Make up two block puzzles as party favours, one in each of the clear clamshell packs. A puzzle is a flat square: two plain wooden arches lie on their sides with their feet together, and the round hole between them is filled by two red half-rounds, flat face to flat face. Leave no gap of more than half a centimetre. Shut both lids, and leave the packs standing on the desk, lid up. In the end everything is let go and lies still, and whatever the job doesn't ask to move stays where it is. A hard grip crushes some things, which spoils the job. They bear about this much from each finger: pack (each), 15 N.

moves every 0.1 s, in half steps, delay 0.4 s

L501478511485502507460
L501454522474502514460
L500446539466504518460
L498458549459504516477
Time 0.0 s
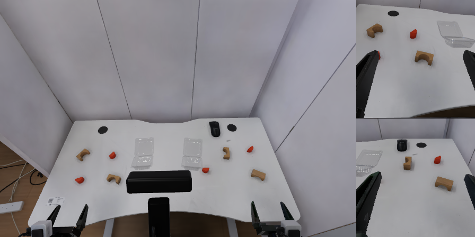C549 R572663295501508600600501498092 L406667294501515599600491500092

L501470561458506515490
L501474570461508516500
L501492550472504511500
L495500553473500508500
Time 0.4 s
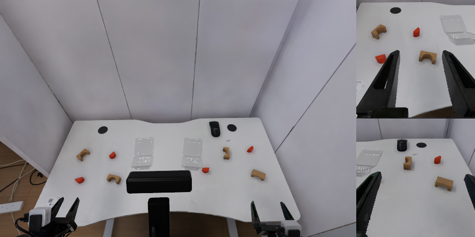C549 R572663295501508600600501498092 L406657300501532595600501499037

L505500564470510511500
L501496559476506509500
L499510560473506508500
L502514567471510509500
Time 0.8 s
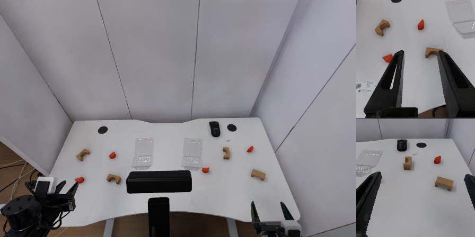C549 R572663295501508600600501498092 L406653310501550587599509494036

L502516567473506508500
L500528568473506508500
L501534570473510508500
L501536570472508506500
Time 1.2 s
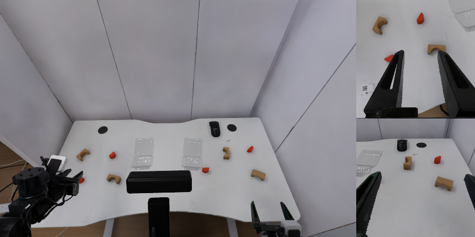C549 R572663295501508600600501498092 L407651322502562579598515486036

L500544568472508506500
L500548568474510505500
L500552564475508503500
L499558560475508503500
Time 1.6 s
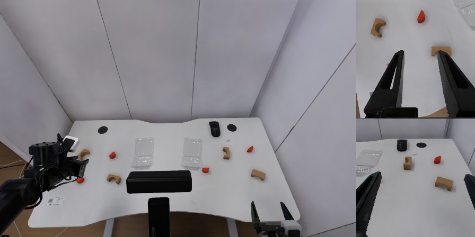C549 R572663295501508600600501498092 L407655335502573568596517479036

L500562557476510505500
L498562554476508505500
L501566550477508502500
L500570548477508502500
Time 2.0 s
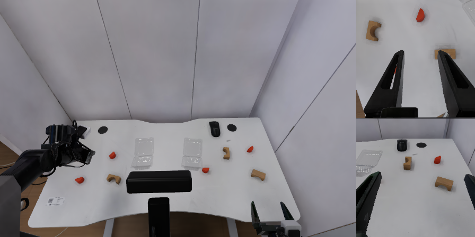C549 R572663295501508600600501498092 L407663347504582557594516470036

L498572543477508502500
L499576540478508501500
L499578536478508501500
L499578531478508499500
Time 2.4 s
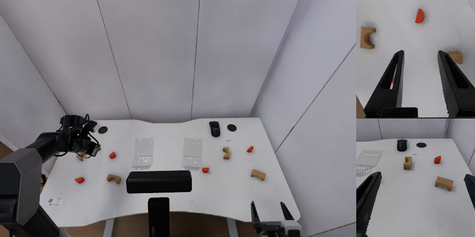C549 R572663295501508600600501498092 L407673357505589545592514463036

L498580529479508498500
L496582526480508500500
L498578521482508499500
L499554512487504500500
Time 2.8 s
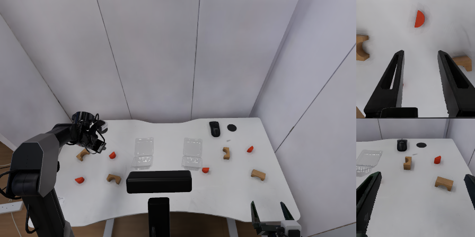C549 R572663295501508600600501498092 L407686365506594534589510456036

L499544507488502499500
L498540505491504500500
L499538507491504500500
L499534503491504500500
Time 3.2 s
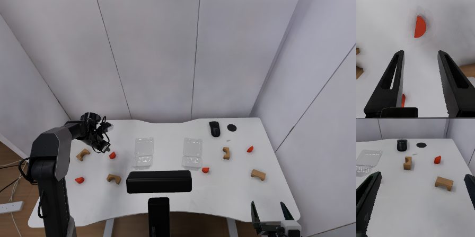C549 R572663295501508600600501498092 L407698369508597524587505451036

L499526503493504499500
L501522502
L499518503
L499518503496502500500
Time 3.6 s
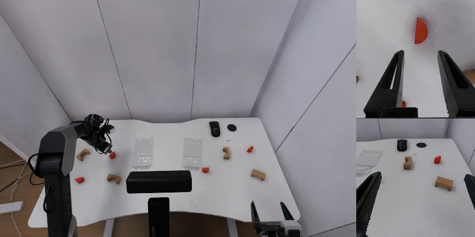C549 R572663295501508600600501498092 L407704370509598519586502449036

L499516503
L501516502
L500510500
L500504500
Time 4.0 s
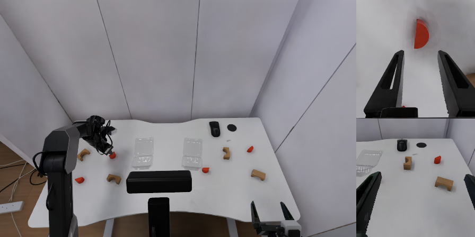C549 R572663295501508600600501498092 L407708371509598516585501448036

hold
hold
hold
L506512504500510500500
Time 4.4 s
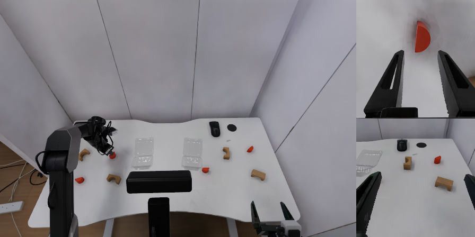C549 R572663295501508600600501498092 L407710371509598515585500448036

L511522506500516500500
L511526506498512501500
L508522503497508499500
L507520501
L506518499
L504510500
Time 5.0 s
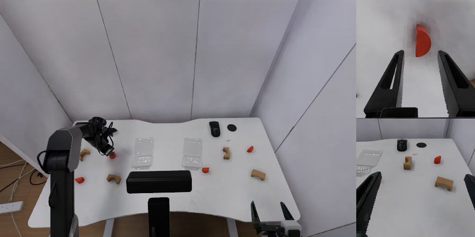C549 R572663295501508600600501498092 L407713372510599514581500442036

L505512498
L506514499
L506516499
L505512498
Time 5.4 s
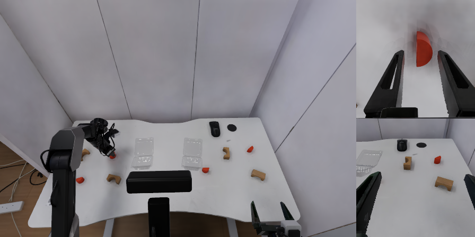C549 R572663295501508600600501498092 L408715372511598514580500441036

L503506497
L503502497498500501494
L504500498498500501494
L504500498500500500488
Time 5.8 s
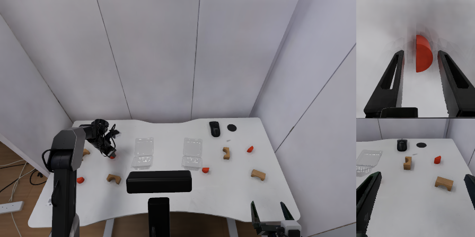C549 R572663295501508600600501498092 L408717373511598514580500440036

L504502498500500500488
L502500499500500500488
L500500500500500500489
L500498500500500500490
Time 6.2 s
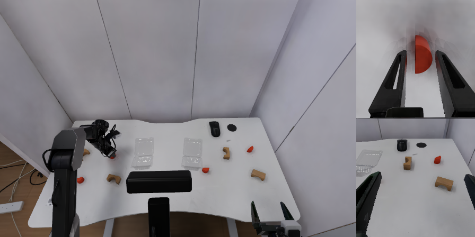C549 R572663295501508600600501498092 L408718372511598514580500440026

L500500500500500500494
L500500500500500500494
L500500500500500500494
L500500500500500500504
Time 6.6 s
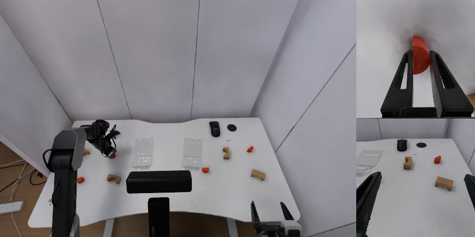C549 R572663295501508600600501498092 L409718372511598514580500440017

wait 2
L496472500
L493446499
L513426499503492501500
L535418495503484503500
L556432488503480503500
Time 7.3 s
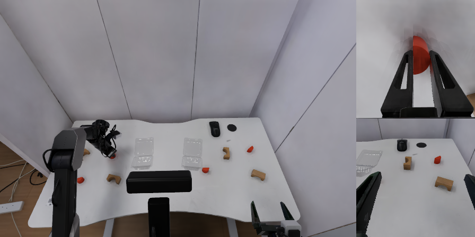C549 R572663295501508600600501498092 L409717371511599512580499440017

L568448484503478501500
L556466483500482500500
L560478482500482500500
L566484481501474502500
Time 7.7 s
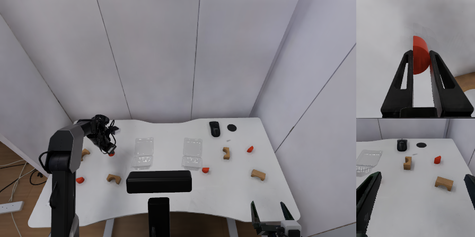C549 R572663295501508600600501498092 L413704370508599514587500451017

L556488483501484502500
L561492483502486499500
L564494482502474499500
L552496485500484500500
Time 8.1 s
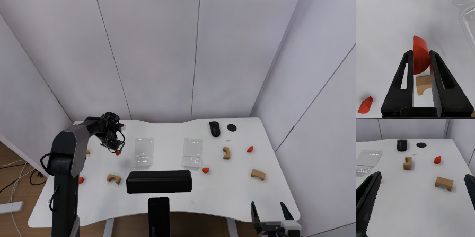C549 R572663295501508600600501498092 L425700367505599515595500469017

L559504484501486502500
L559512484501478502500
L557512485500484500500
L545518488500488500500
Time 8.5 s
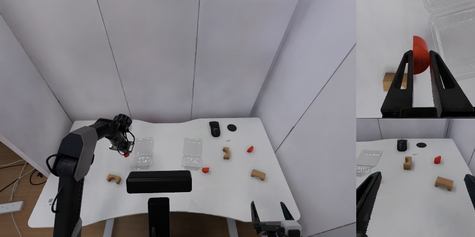C549 R572663295501508600600501498092 L437699364504599516598499482017

L533522491500490500500
L527522492501492502500
L520520491501494502500
L516516493500496500500
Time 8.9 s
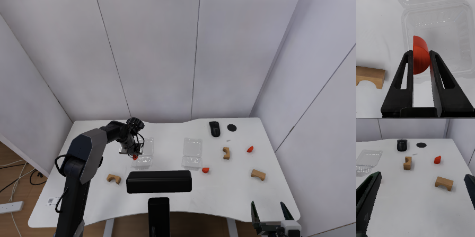C549 R572663295501508600600501498092 L446700361501599516600499498017

L513514494500496500500
L512512497501496502500
L511512495499496503500
L513512494498496501500
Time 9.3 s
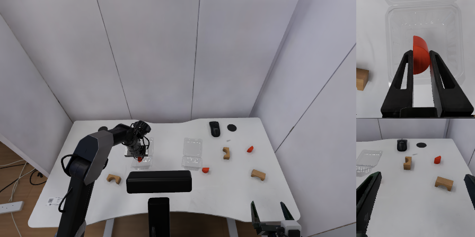C549 R572663295501508600600501498092 L450703360500599517600499503017

L511510495500496500500
L506506499
hold
hold
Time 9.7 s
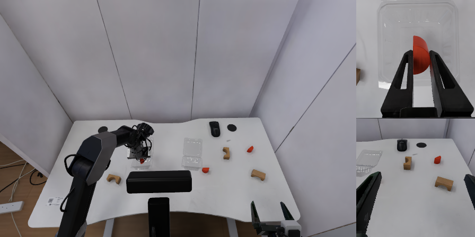C549 R572663295501508600600501498092 L452706359499599517600500507017

hold
hold
L498518505499498498500
L498534510497496499500
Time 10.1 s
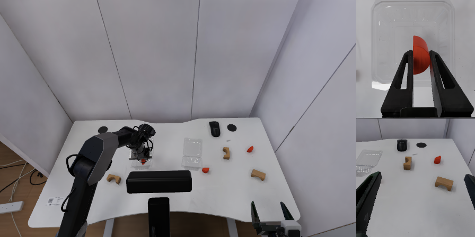C549 R572663295501508600600501498092 L453706359499598517600499508017

L496530506
L498528495
L502524490
L501514488499500498500
L500512491
L502512495
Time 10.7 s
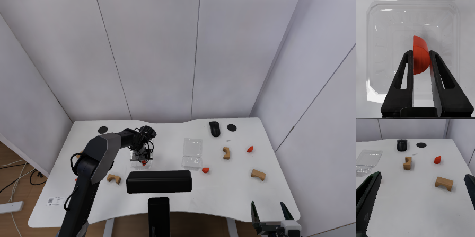C549 R572663295501508600600501498092 L454711360499599517600500509017

L501514493
L501514493
L502510495
L503508497
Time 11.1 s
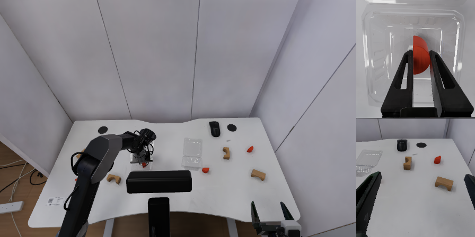C549 R572663295501508600600501498092 L453715358499599517600500510017

L503512497
L502510495
L500506496
L501502497498502501514
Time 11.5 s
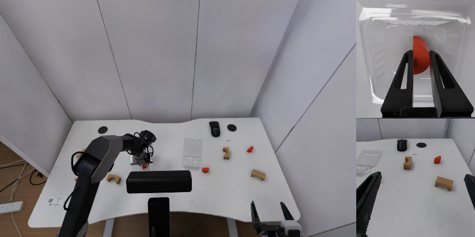C549 R572663295501508600600501498092 L453716358499599517600499510017

L501502497498502501509
hold
hold
hold
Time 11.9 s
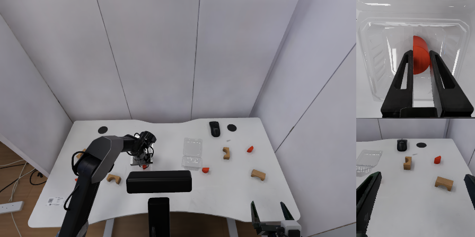C549 R572663295501508600600501498092 L453717358499599517600499510021

hold
hold
hold
hold
